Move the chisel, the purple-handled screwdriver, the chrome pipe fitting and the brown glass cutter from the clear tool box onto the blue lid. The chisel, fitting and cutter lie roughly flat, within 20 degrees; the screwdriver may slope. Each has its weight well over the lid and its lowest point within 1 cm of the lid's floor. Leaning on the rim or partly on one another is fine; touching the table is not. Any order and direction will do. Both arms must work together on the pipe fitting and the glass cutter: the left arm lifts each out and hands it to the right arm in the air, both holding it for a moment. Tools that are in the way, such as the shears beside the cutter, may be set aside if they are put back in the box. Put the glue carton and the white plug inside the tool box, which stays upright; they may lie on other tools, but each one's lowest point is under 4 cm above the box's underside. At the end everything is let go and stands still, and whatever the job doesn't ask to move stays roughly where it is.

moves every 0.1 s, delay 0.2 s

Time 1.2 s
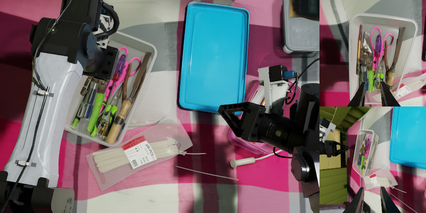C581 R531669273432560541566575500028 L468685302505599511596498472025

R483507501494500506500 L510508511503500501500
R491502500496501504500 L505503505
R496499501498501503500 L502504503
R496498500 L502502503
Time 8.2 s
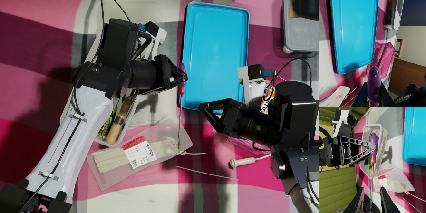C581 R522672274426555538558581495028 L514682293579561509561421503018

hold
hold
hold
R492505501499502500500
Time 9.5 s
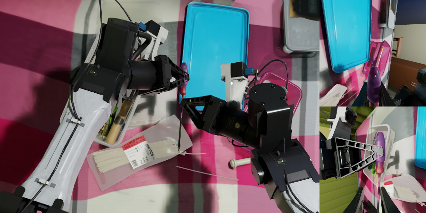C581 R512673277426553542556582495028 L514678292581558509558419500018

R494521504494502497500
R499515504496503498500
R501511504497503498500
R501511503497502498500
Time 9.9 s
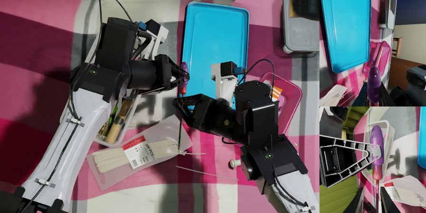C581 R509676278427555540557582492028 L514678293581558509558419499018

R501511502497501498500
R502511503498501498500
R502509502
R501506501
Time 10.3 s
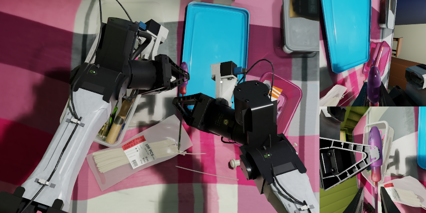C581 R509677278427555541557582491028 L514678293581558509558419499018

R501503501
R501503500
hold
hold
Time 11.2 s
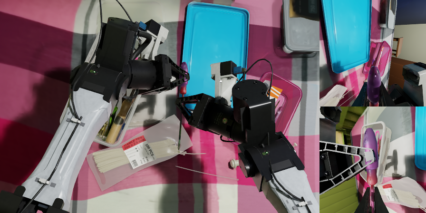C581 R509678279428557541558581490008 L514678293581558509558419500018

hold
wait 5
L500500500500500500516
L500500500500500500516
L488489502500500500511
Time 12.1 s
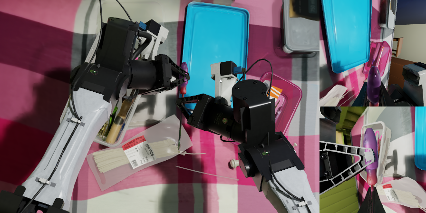C581 R509679279429557541558581489003 L514678293581558509558419500020

L477479504
R509501510500500499497 L467476502502502503500
R519503521500500497497 L460479501504504505500
R531504536501499489497 L461492497507510513484
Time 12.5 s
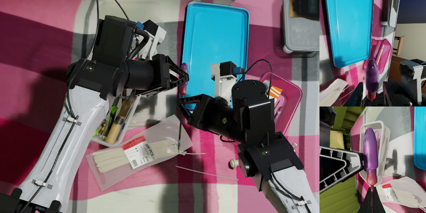C581 R509679279429557540558581489003 L513677291580560506560420503033

R537496549505498482497 L464503497510515520484
R540491557509496473497 L464523500514520530492
R545494560511495466497 L460537503516524537500
R549498563512494460497 L457549505517524539500
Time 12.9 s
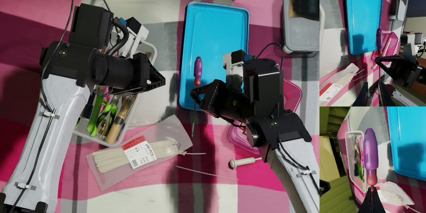C581 R519686287437570534567571479003 L500672288570572499572430497018

R554501564511494456497 L456554505517523538500
R558503564511495454497 L464549503511517527500
R562503564510495454497 L469545498504510518500
R554513551508496460497 L479530498501505510500
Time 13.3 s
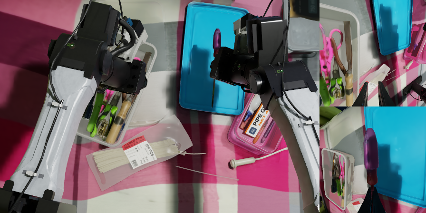C581 R532688304465588533590542485003 L489685291541591501587461470017

R544522538507496466497 L486520495498502506500
R529529521505497477497 L490513494498501503500
R518530514504498486497 L492511494498500502500
R511531504502499492497 L493511494497499501500
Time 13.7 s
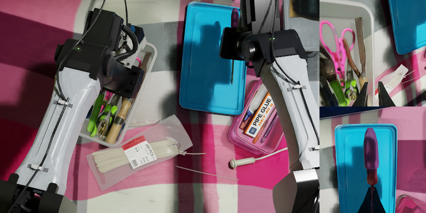C581 R545697318496593537599508491003 L485691292531595503588472462017

R508535500499499495497 L493509494497499501500
R506530499498499496497 L494506496
R504523500499499497497 L495504498
R504517501 L497502499
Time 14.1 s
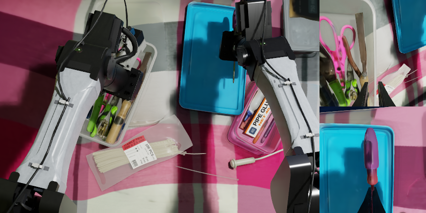C581 R548706320502592539600502492003 L484693291530595501588473462017

R504515501
R504512500
R504508500
R504504501
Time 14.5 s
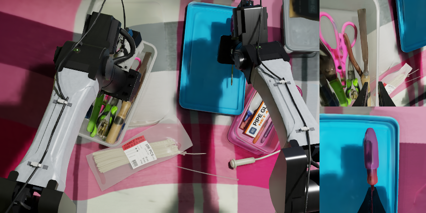C581 R548711320502592540600502492003 L483694290530595501589472463017

R504501502
R504502502
R504501502
R504502502
R503502501
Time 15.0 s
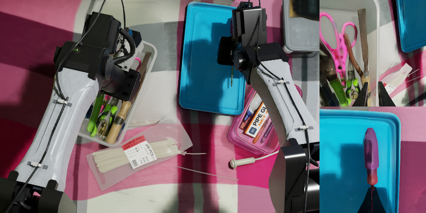C581 R548713320502592539600501492003 L483694290530595501589472463017

R502501501
hold
hold
hold
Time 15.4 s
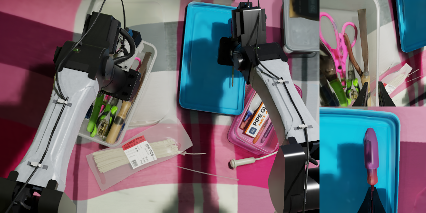C581 R548714320503592539600499493003 L483694290530595501589472463017

R501499501500501500514 L501515501
R501499501500501500512 L502530503
R499483507500501500508 L502537500
R499468513 L502537499497500501500
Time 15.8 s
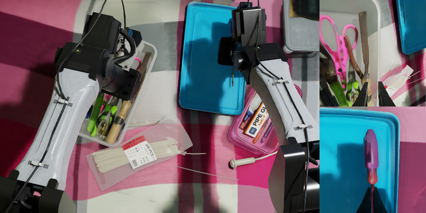C581 R549714320504592539600499493006 L483695291530595502589473463017

R497436516503500504500 L502532498497500501500
R496411516505500508500 L502526499
R488407490505500518528 L502516498
R478411468507499527528 L502510497
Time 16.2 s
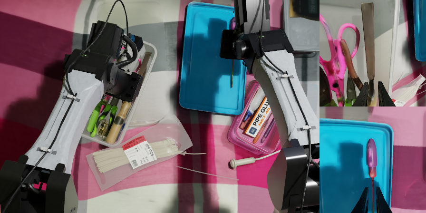C581 R549707321505594535600498493014 L484706292530595503589473462017

R469429441504498536514 L502506497
R464440428504497541500 L502505498
R461451425502497545500 L502505498
R459459425500496546500 L502505498
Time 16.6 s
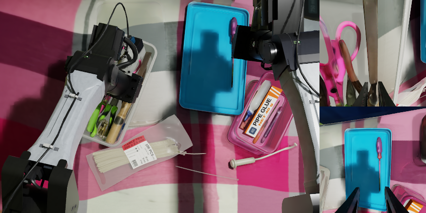C581 R546682311484591538598520493042 L483709292530595503589473463017

R457464425499495546500 L502504498
R456465424499495544500 L502503499
R454479434499495539500 L501501499
R453493444498495533500
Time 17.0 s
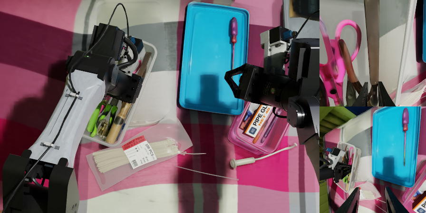C581 R538673288450576541582557494042 L483710292529596502589473463017

R459505464495496523500
R464510479492496515500
R477502490494498509500
R486498491495498506500
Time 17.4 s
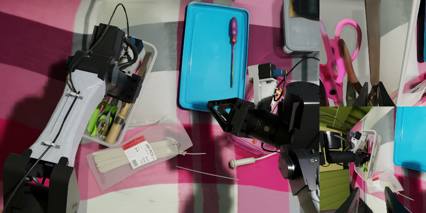C581 R526673275430558542564577498042 L483710292529596502589473463017

R491498492496498505500
R492498492497498504500
R492498492498497504500
R492498492498497504500
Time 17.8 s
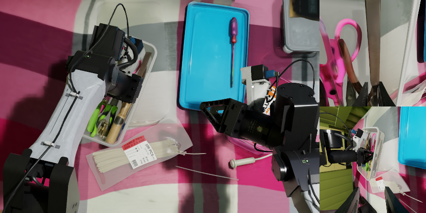C581 R524673275429557541561579496042 L483710292529596502589473463017

R493497494499498503500
R496497496
R498497497
R500497499
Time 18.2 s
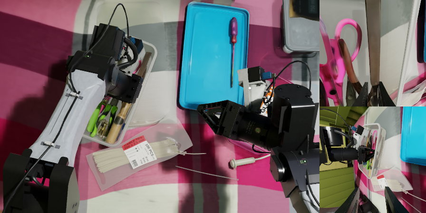C581 R522673273427556538559581495042 L483710292529596502589473463017

R500496499
R500496500
R500497500
hold
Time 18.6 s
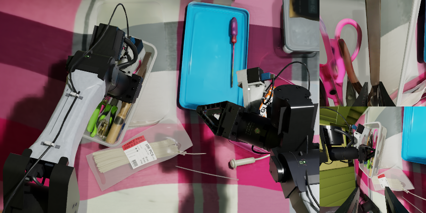C581 R522673273426556538558581495042 L483710292529596502589473463017

hold
hold
L501500500500500499483
L501500500500500499483
L500500500500500500491
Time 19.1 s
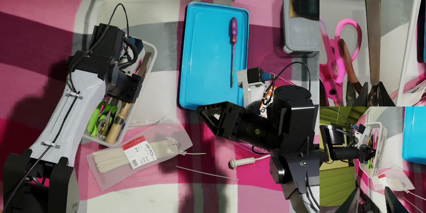C581 R522673273426555538558581496042 L483710292530596501589473463014

L500500501500500500491
L499500501500500500491
hold
L500492505
L501485509
L500477512
L499472513503500500491
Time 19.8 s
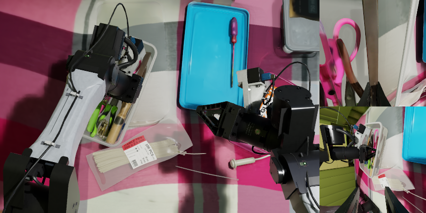C581 R522673273426555538558581496042 L483710292530595500589472464010

L499464518505500499491
L499459521505500499491
L504451521504498496491
L507447519503496492491
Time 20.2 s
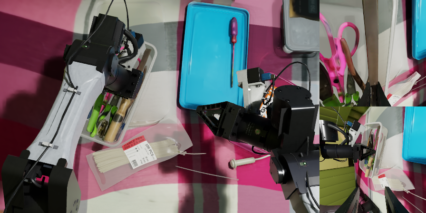C581 R522673273426555538558581496042 L484702293529596497589472464010

L523449511500489480491
L536451504497483470492
L544457497494479464492
L546455494495478461492
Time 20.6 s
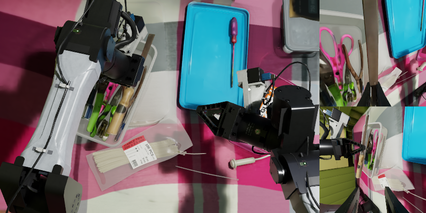C581 R522673273426555538559581496042 L488689296539592498587462469010

L542458487495480465492
L538461485494483468492
L535471484494487475492
L533480483493491479492
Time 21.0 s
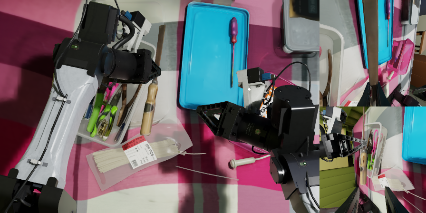C581 R522673273426555538559581496042 L501683297567573508574434487009

L530486484494494486492
L527487487496496491492
L518483491498497495492
L509479494500498496492
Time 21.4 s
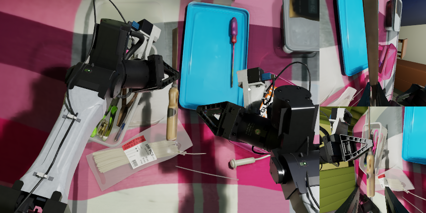C581 R522673273426555538559581496042 L511683295579561512561421497009

L502479498503499497492
L501479499504499497492
L500479499505500497492
L500479499505500497492
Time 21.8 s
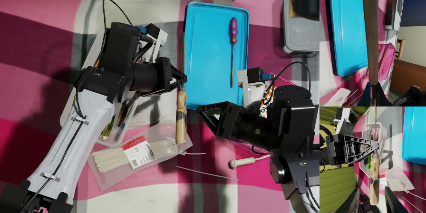C581 R522673273426555538559581496042 L514684293579560511560420502009

L500482498504500498492
L500489499503500498492
L500496499
hold
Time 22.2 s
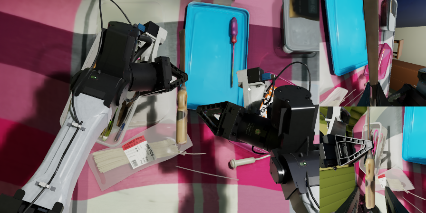C581 R522673273426555538559581496042 L514680293580558513559419499009

L500502499
hold
hold
hold
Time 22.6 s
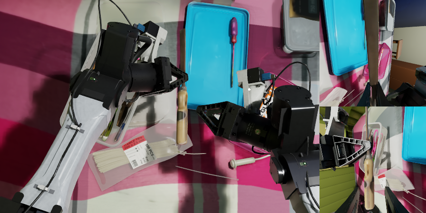C581 R522673273426555538559581496042 L514679293581557514558419498009

hold
R492506504500499500500
R484511508
R482517508
R486524506495500500500
R490525505494501499500
R492525502494501499500
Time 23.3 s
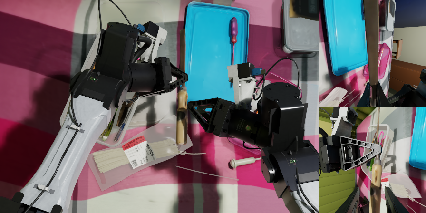C581 R516672276425552540558582502042 L514679293581557514558419498009

R491525502494501498500
R491524502494502498500
R489523503493502498500
R488521504494502499500
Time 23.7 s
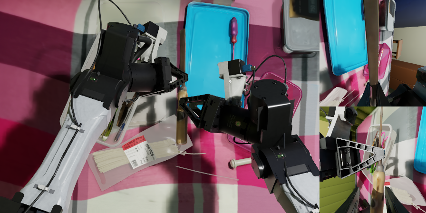C581 R512674278424552540557582503042 L514679293581557514558419498009

R491518502494501499500
R496514501495501499500
R499512500496501499500
R501511500496501499500
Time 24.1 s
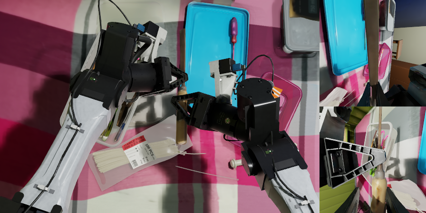C581 R509677279425553539558582500042 L514679293581557514558419498009

R501511500497501499500
R501511501497500499500
R501510500497500499500
R501508500
R501504499
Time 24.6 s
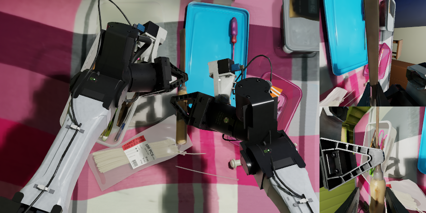C581 R509678279425554538558581498042 L514679293581557514558419498009

R501503499
R501502499
R501502499
R501502499
R500502499
R500502499
R500502499
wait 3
R500501499500500500464
R500501500500500500464
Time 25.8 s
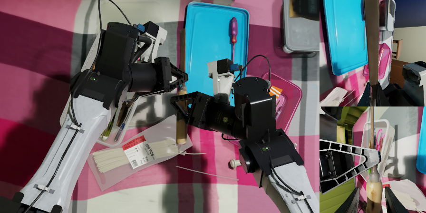C581 R509679279425555538558581497042 L514679293581557514558419498009

R500500500500500500484
R500499500500500500486
R500499500500500500486
R500499500500500500486
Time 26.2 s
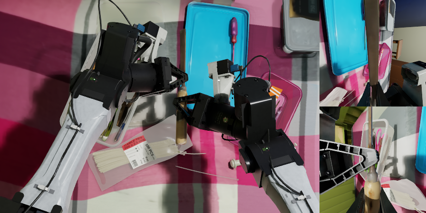C581 R509680279426555538559581497022 L514679293581557514558418498009

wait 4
L500500501500500501515
L500500501500500501515
L489489502500500500512
R499497502 L478478504
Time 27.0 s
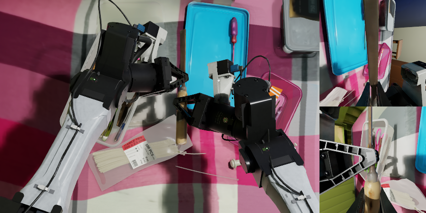C581 R509680278426556537559581496022 L514679293581557513558418499017

R505501514502500498490 L467471505504501503500
R512505527501500494490 L456469508508502505500
R516506538502500483490 L453479504510505511500
R520499547506500475490 L454490502511508516500
